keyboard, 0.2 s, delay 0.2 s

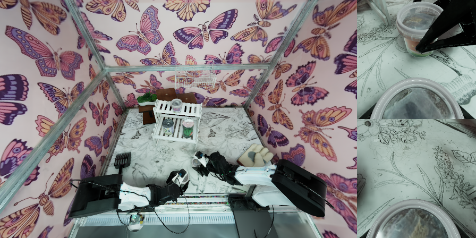R 109 756 257, -68 61 40, 51 1 86, 69. L 22 756 175, 60 53 61, 71 1 -71, 69. Camera 803, -1 77 64, 100 1 0

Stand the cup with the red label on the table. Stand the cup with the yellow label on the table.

R> r2 x14 L> a1 w1 x14
